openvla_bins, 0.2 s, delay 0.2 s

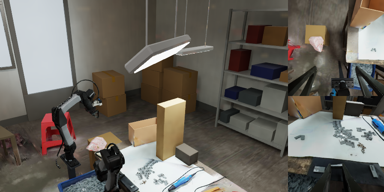R -153 547 1512, 66 22 72, 69 18 -70, 27. L -417 160 1845, 34 73 60, 65 27 -71, 93. Camera 1089, 0 -94 -35

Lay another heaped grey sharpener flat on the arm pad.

128 133 130 128 127 129 63 128 128 128 128 128 128 255
